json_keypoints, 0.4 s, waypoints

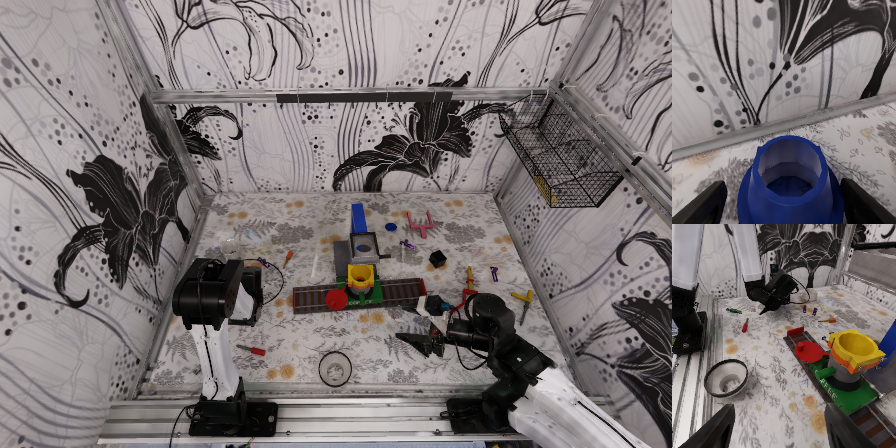R 162 -96 195, 33 90 -28, 94 -34 0, 66. L 327 454 41, 32 92 -24, 94 -34 -2, 81. Camera -129 58 897, 64 0 -77, -1 -100 -1
{"right": {"points": [122.6, -203.8, 228.7, 121.6, -80.9, 194.8, 202.3, -110.3, 194.8]}, "left": {"points": [287.7, 343.8, 69.3, 374.2, 436.6, 40.0, 279.1, 470.8, 41.9]}}

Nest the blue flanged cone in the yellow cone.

{"right": {"points": [122.5, -203.8, 229.3, 120.9, -80.7, 195.6, 202.8, -110.4, 195.7]}, "left": {"points": [288.5, 344.5, 70.5, 378.4, 433.4, 38.4, 283.5, 470.9, 38.7]}}
